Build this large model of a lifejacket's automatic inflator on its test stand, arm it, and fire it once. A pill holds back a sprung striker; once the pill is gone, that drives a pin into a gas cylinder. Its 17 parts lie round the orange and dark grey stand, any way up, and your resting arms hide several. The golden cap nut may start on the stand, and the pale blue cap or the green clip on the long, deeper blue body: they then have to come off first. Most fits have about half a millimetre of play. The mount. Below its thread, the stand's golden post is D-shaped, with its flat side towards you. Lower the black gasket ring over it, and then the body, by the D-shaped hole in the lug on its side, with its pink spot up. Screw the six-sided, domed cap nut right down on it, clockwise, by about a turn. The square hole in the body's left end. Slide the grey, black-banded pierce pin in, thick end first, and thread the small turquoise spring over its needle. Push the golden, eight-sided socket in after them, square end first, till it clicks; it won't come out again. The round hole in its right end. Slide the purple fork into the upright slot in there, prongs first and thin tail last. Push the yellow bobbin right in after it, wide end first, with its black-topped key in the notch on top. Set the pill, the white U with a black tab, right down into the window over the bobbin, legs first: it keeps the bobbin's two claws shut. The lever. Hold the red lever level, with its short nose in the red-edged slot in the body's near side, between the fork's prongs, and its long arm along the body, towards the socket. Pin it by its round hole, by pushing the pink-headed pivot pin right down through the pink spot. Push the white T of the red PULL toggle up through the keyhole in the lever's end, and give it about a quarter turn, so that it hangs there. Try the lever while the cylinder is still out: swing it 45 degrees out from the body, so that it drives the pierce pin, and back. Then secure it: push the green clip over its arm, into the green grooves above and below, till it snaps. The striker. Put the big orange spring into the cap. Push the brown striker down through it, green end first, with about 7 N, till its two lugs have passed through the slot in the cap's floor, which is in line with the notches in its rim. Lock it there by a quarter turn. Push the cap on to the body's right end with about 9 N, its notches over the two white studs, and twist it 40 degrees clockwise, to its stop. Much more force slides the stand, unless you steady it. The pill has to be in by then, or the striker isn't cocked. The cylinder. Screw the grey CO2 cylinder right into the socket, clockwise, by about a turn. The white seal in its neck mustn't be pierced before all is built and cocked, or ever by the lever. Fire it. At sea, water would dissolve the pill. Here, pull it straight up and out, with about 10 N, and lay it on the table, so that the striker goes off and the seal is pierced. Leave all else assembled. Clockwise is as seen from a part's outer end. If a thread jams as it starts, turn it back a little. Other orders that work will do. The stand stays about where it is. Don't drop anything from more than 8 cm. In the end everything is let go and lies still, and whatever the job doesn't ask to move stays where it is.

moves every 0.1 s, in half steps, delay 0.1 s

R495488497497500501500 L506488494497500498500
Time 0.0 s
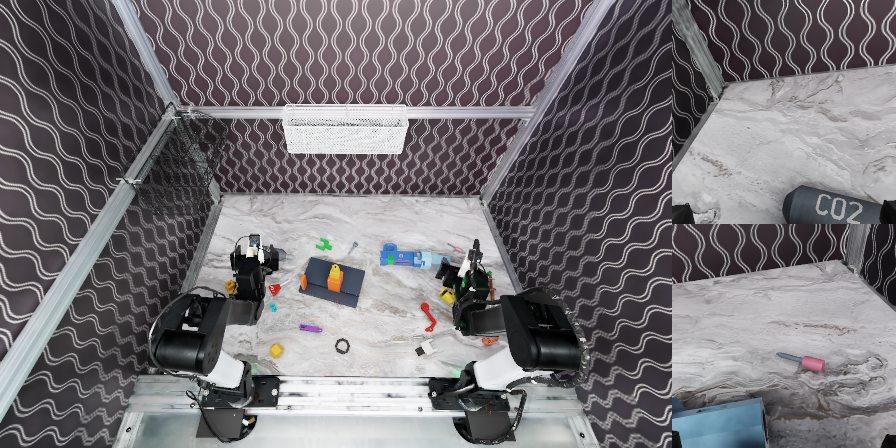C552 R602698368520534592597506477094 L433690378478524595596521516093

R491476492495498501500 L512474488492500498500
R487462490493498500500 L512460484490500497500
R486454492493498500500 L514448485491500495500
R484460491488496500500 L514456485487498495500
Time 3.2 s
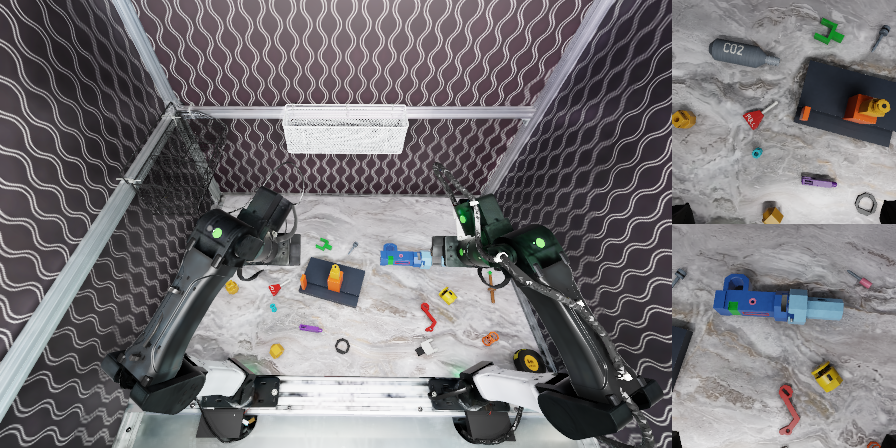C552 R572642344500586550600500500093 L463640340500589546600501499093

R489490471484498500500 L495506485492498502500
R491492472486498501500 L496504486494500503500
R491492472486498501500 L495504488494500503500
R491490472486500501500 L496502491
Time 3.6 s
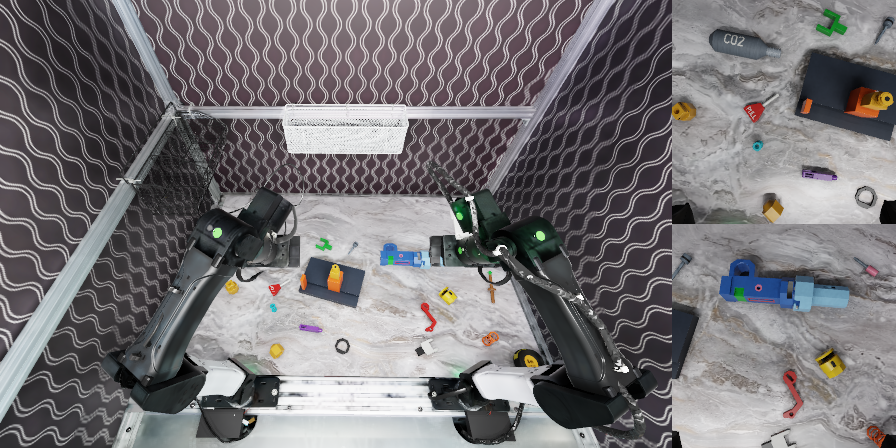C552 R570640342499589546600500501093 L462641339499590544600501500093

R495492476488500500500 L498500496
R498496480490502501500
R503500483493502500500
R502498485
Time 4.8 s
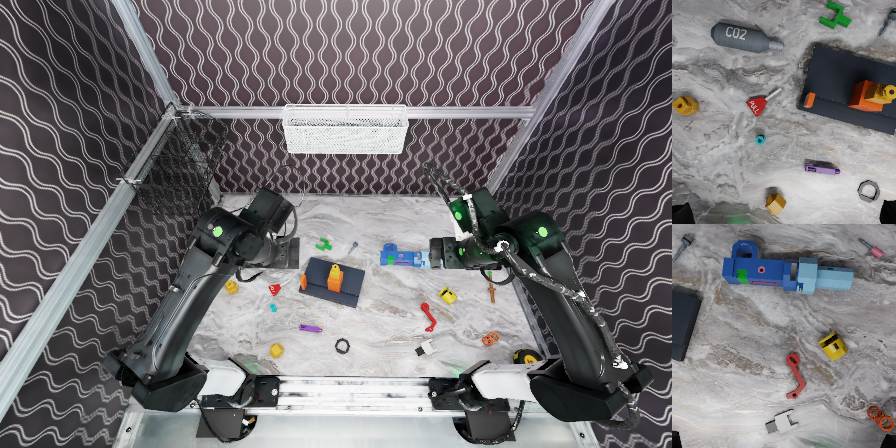C552 R569639338499592540600500501093 L462641338498591542600502500093

hold
L514524488500502500500
L528548477500506500500
L531556474
L530554476503504499493
L533550480506502497493
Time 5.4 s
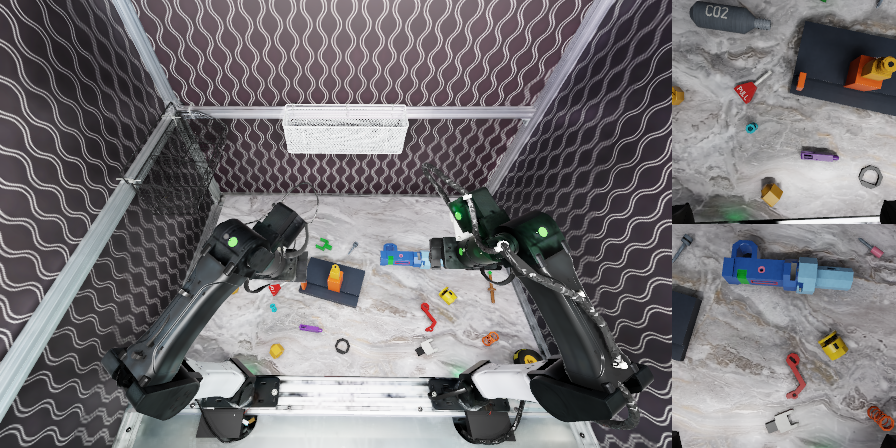C552 R569639338499592540600500501093 L467649333499592538600503494092

L536560477505502499500
L523540488508500498500
L525542489508498498500
L527546486508500498500
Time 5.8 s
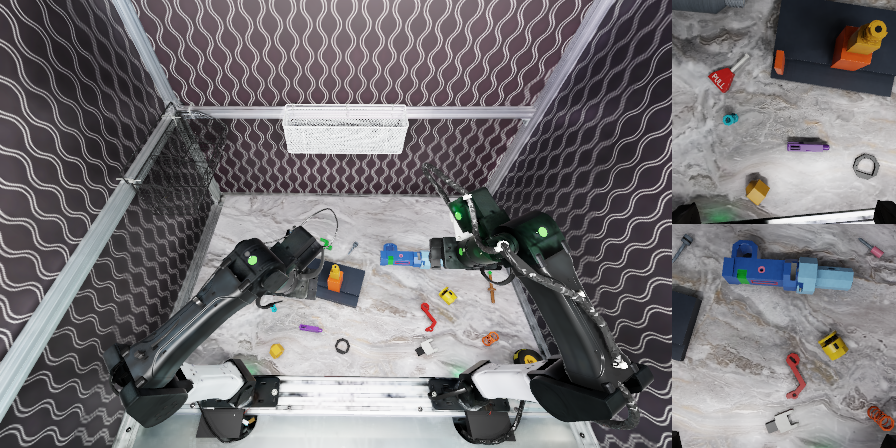C552 R569639338499592540600500501093 L473658328501593537599503490087

L533562475505502499500
L523544485505500499500
L523544488506498497493
L527546486509500496493
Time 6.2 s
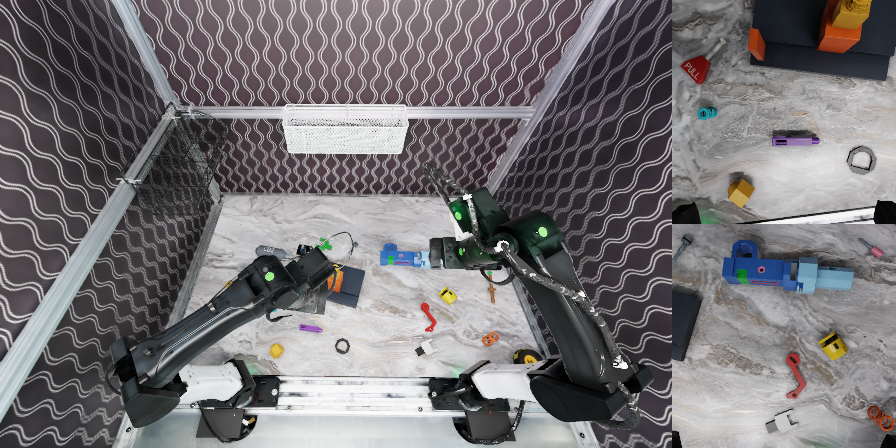C552 R569639338499592540600500501093 L479667324503593536599503486084

L533564475505504499500
L523546485
L525544489506498497500
L529552487505500499500
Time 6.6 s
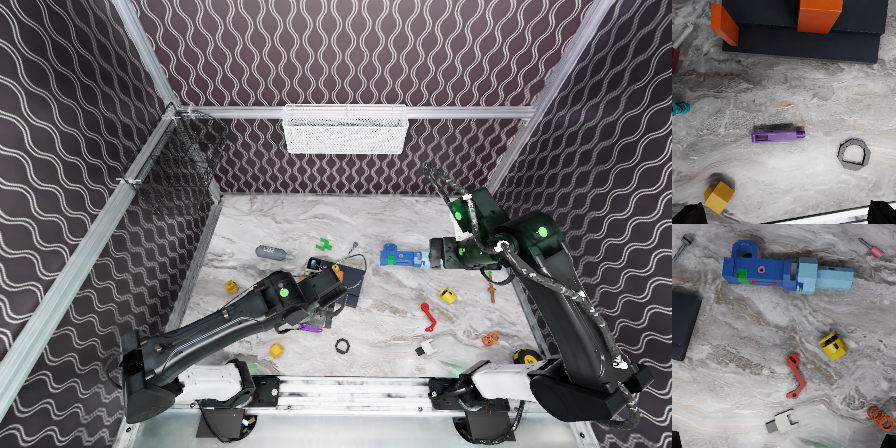C552 R569639338499592540600500501093 L483675319504594535598502481081

L535570476503504502500
L523554485
L526554487504500500493
L529558487505500499493
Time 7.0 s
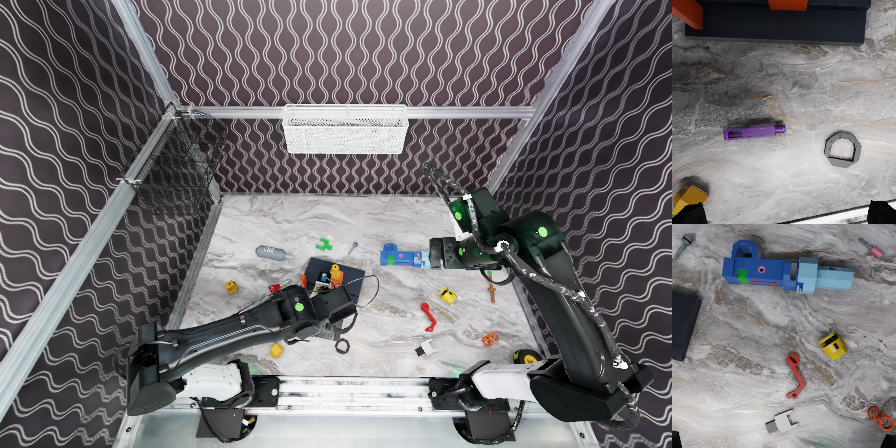C552 R569639338499592540600500501093 L489684315506594534597502478078

L533574475502504501500
L523556485
L524554486503502499500
L526552483
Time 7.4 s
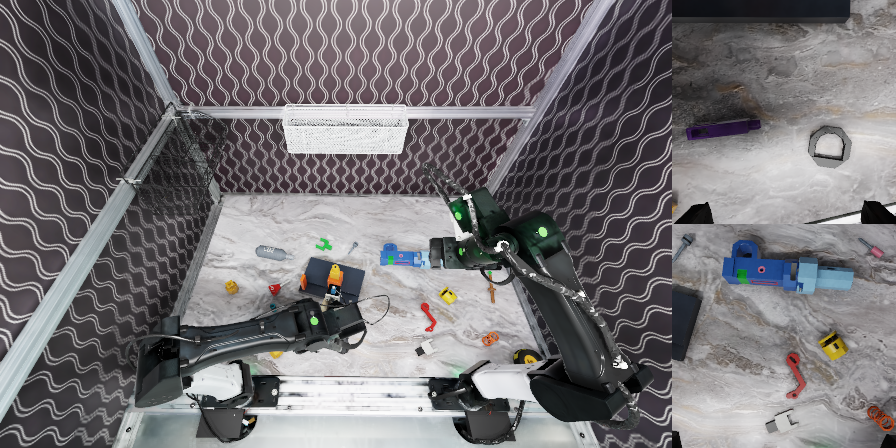C552 R569639338499592540600500501093 L494692311507594533597502474075

L525562477502504501500
L520558482
L511538493
L509530493503500499492
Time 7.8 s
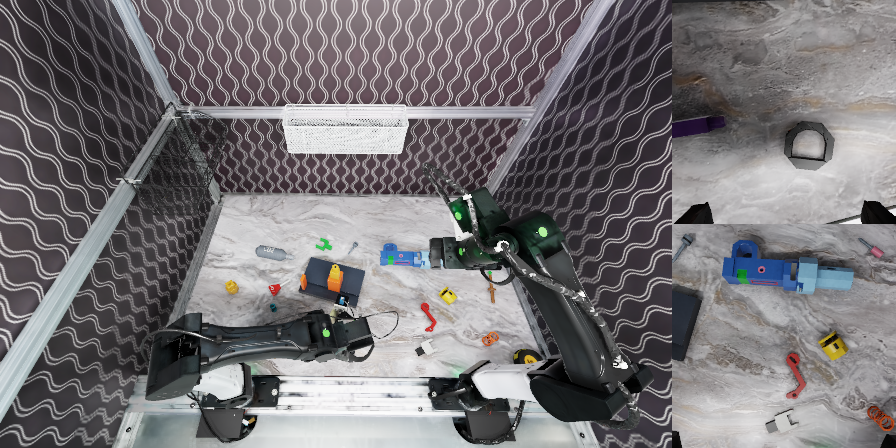C552 R569639338499592540600500501093 L499700307508594532596501471075

L505528496503500502492
L501532494
L497532494501500505500
L494530494
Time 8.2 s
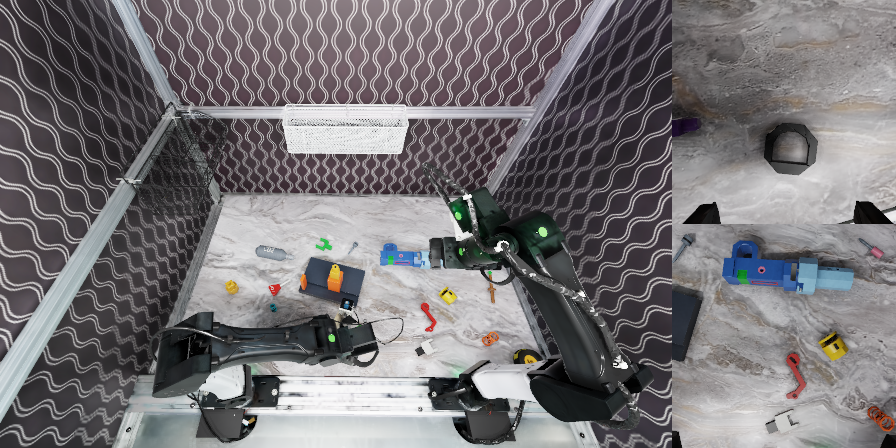C552 R569639339499591540600500501093 L502703306510594532595500470067

L493526496502500504500
L494528494
L492528493501502505500
L490524497501500505500
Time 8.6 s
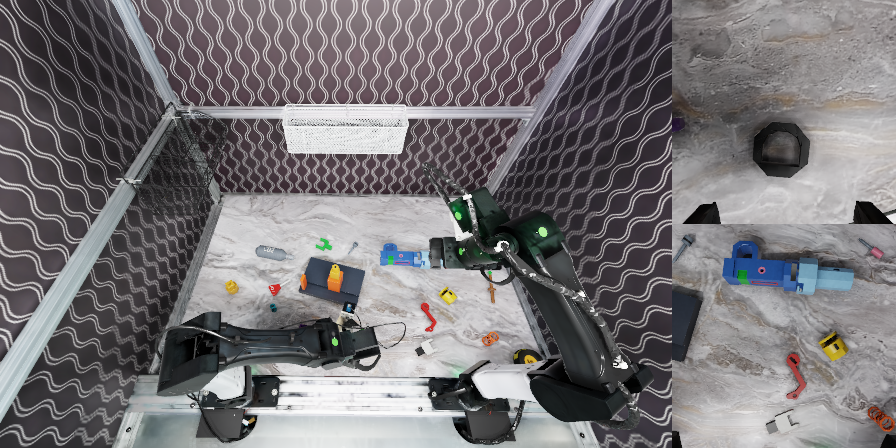C552 R569639339499591540600501501093 L504706305511594531595499469067

L487518499503500506500
L484514500503500506500
L482514499503500506500
L481514501503500506500
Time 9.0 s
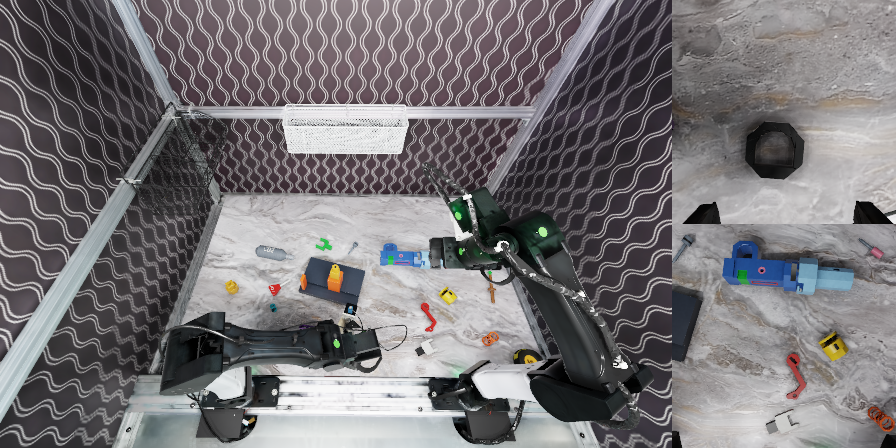C552 R569639339499591540600501501093 L505706304512594531595499469067

L481514501503498506500
L485510503503498506500
L491504504
L494502503
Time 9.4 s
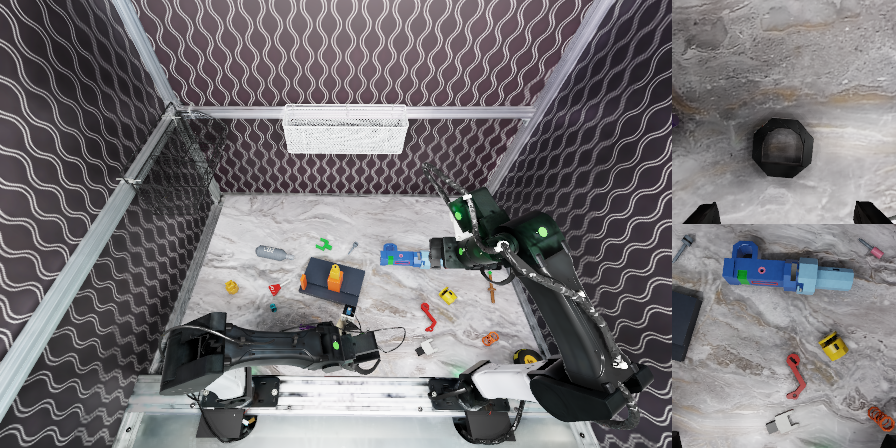C552 R569639339499591540600501501093 L503708304510594532595501469067

L495502501
L495502501
L496502500
hold
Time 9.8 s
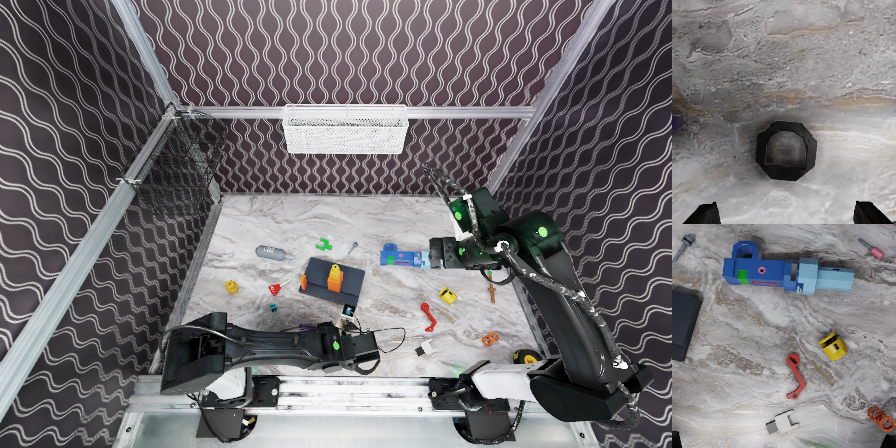C552 R569639339499591540600501501093 L503708304509594533595502470067

hold
L500518507499508502500
L502532513500516500500
L504532514498516499500
L512528514498516496500
L525522512498516492500
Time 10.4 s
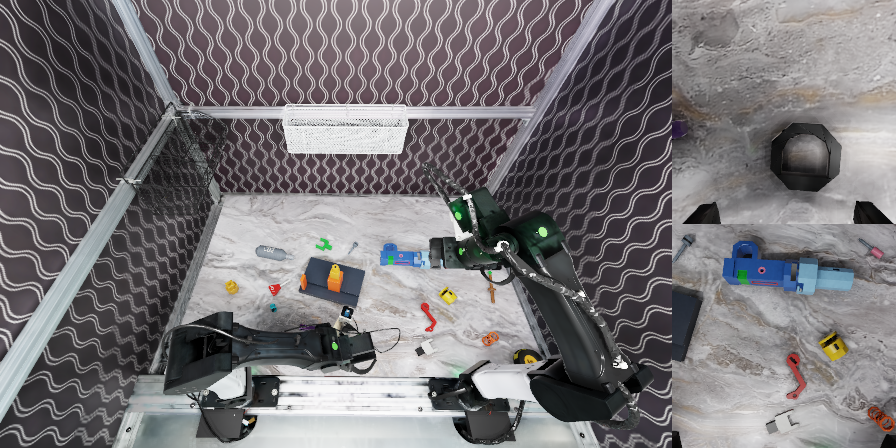C552 R569639339499591540600501501093 L500713306507594533594505465067

L525524508498514492500
L522522506497514494500
L522516506495510492500
L522514506495508492500
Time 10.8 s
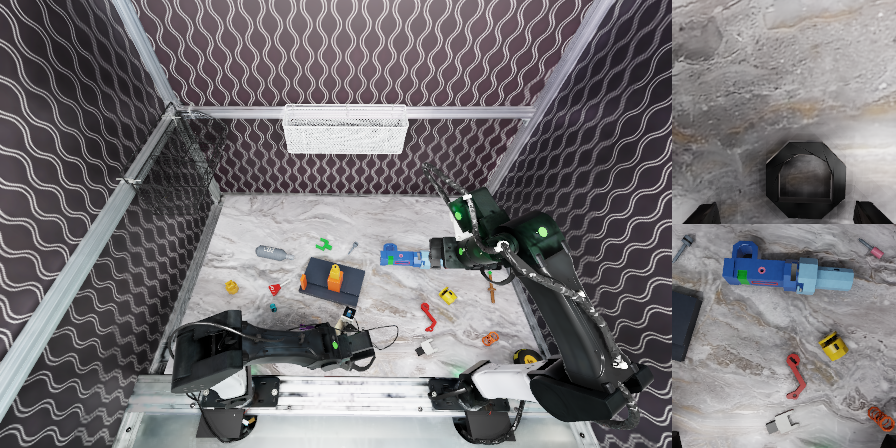C552 R569639339499591540600501501093 L501717307508594533592506461067

L519514504495506492500
L517516503497504494500
L517514503497504494500
L517508503497504494500
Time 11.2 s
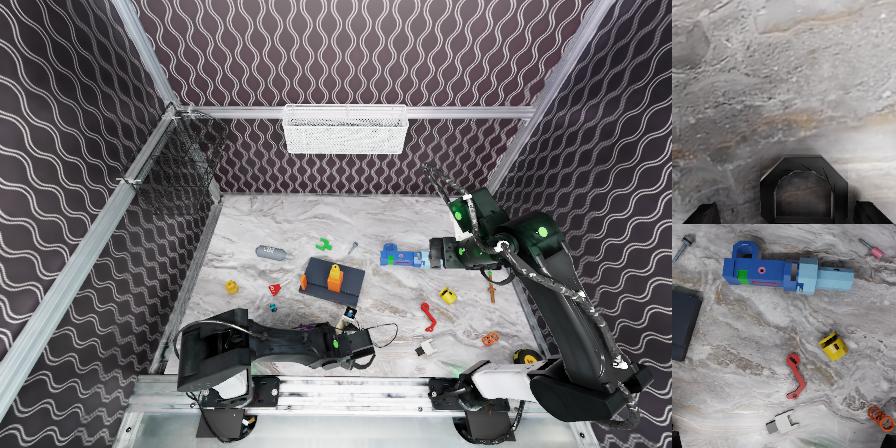C552 R569639339499591540600501501093 L502719308509594533591505460067

L515502502495504492500
L513500501495502492500
L512500500496502495500
L512500500496502495500
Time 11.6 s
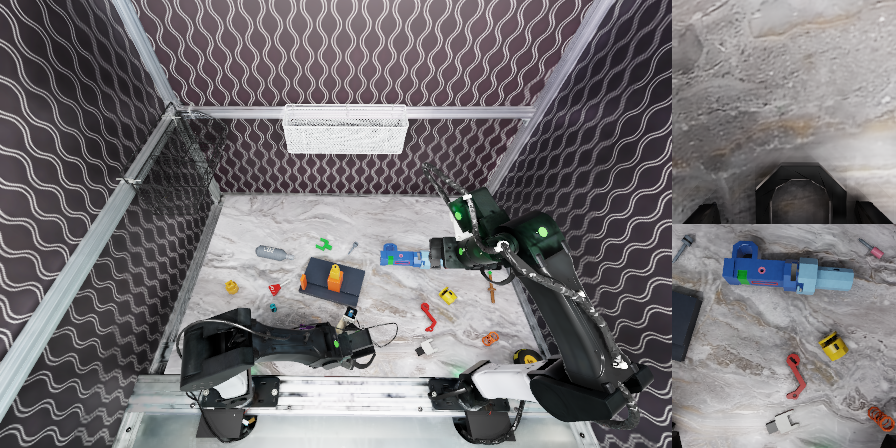C552 R569639339499591540600501501093 L502720308510594533591505459067

L512500500496502495500
L510500499496502495500
L510500499496502495500
L510500499496502495460
L510500499496502495460
L510500499496502495460
L508500498498502496460
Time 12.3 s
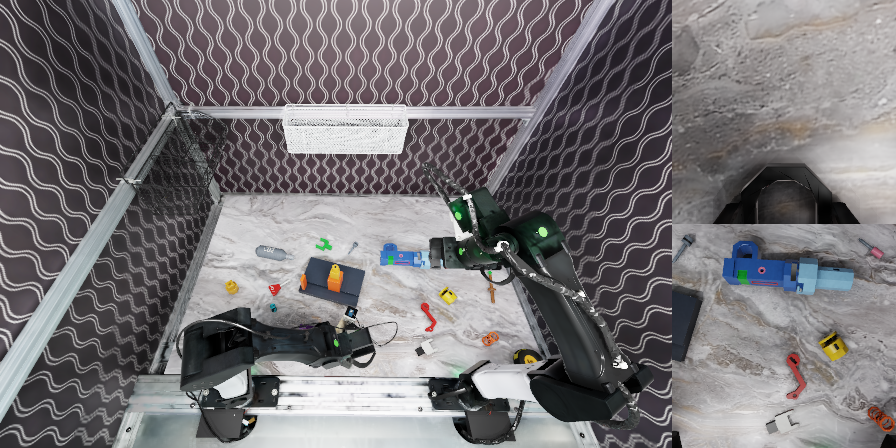C552 R569639339499591540600501501093 L503720309511594532591504459042

L508500498498502496460
L508500498498502496460
L508500498
L508500498
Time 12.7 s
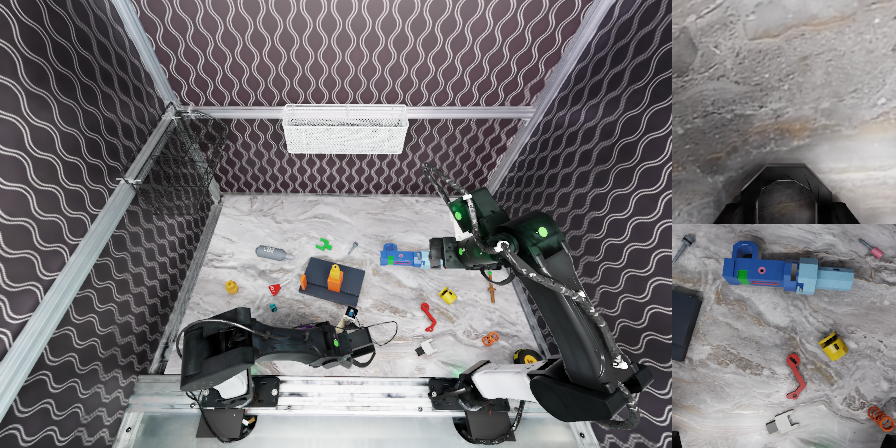C552 R569639339499591540600501501093 L503720309511594532591504459042

L508500498
L508500498
L507470500
L506440501
L503404523498498496490
L500374547502496497490
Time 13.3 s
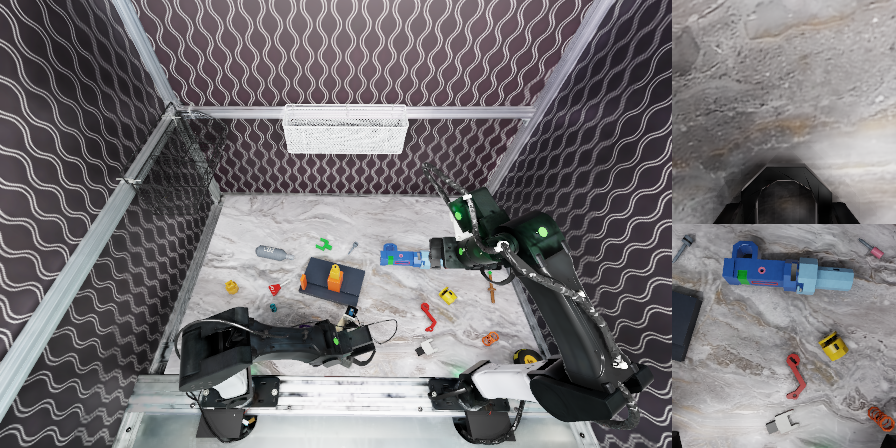C552 R569639339499591540600501501093 L503717309511595530591503458042

L493368568503494499490
L479378571
L470390571500498507490
L467394571499500506490
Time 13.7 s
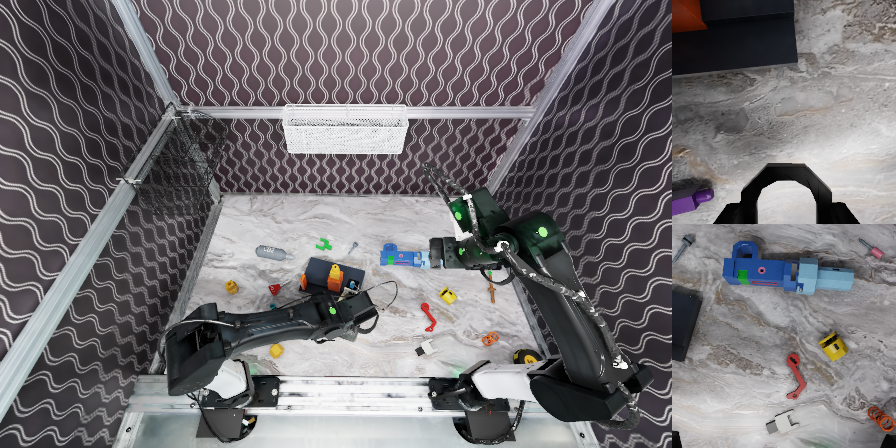C552 R569639339499591540600501501093 L504697323513594532593499464042

L471398578499500506490
L475404583499500506490
L478428577498500508490
L478450568497500510490
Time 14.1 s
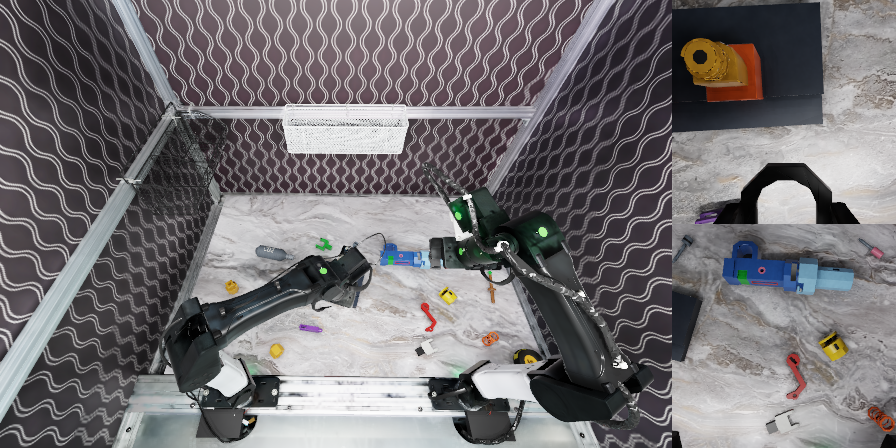C552 R569639339499591540600501501093 L502683337513593534595498468042

L478462557495502509490
L486472536497502505490
L489476531
L492482530
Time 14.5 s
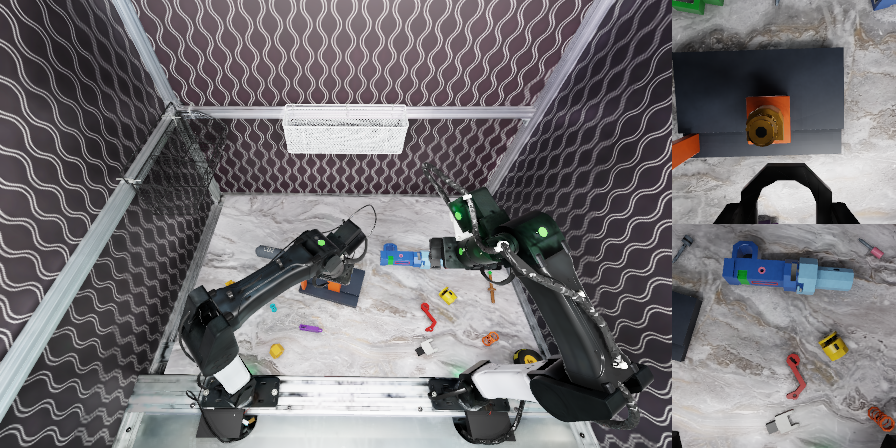C552 R569639339499591540600501501093 L499678348509594532595501470042

L496480535501500503490
L495480536
L496482526
L497488517
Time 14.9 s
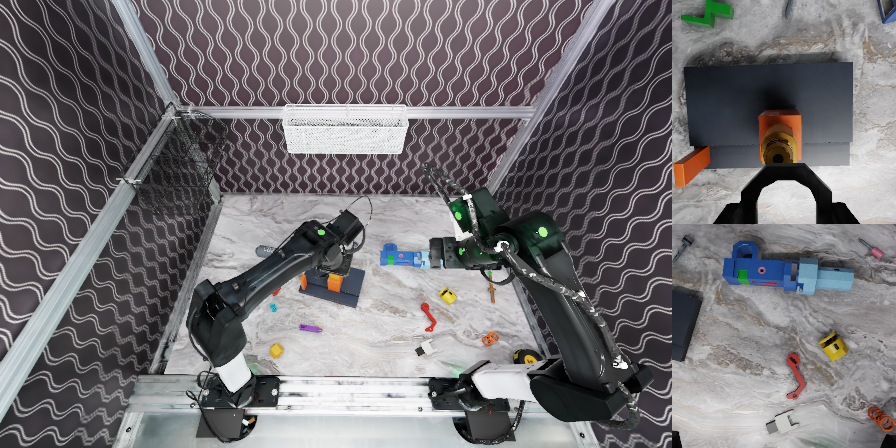C552 R569639339499591540600501501093 L498677354508594532596501470042

L498496511
L499500509
L501502510
L503508511
